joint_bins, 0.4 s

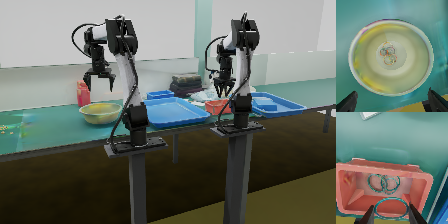R joints -18 90 64 -60 -1 -25, 272 -315 87, 8 0 -100, 13 -99 1, 42. L joints 12 107 98 -77 4 35, 362 294 155, 10 -4 -99, -39 -92 0, 91. Camera -957 515 455, 88 -37 -30, -39 -92 0

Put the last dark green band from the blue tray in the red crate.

127 132 115 141 126 127 106 128 129 130 126 128 128 255
